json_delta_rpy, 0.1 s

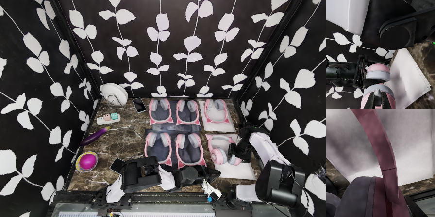R 194 -356 98, -10 -2 -100, -39 -92 5, 58. L 103 -225 135, 19 -98 -10, -24 5 -97, 10. Camera -109 58 897, 64 -1 -77, 0 -100 2

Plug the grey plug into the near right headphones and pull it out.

{"right": {"grip": 0.18}, "left": {"position": {"x": 1.7, "y": -6.0, "z": 0.2}, "rotation": {"roll": -0.5, "pitch": 0.1, "yaw": -0.8}, "grip": 0.00}}
